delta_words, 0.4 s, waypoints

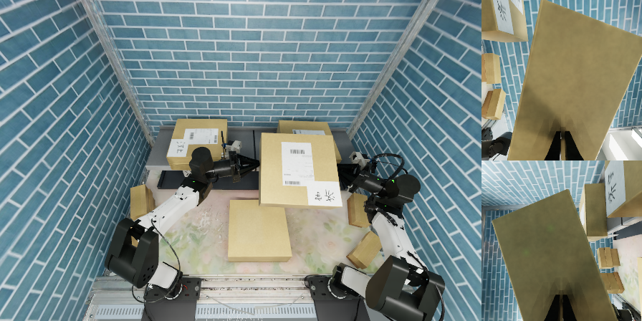R 330 520 409, -85 -4 52, -5 100 0, 2. L 62 522 422, 99 -7 15, -7 -100 -3, 3. Camera 881, 1 77 64, 100 -2 0

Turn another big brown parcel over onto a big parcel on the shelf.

R right 36 up 29 away 62 tipnear 9 cw 9 tipleft 4 open 1 L right 73 up 27 away 61 tipnear 12 cw 3 tipright 2 open 1
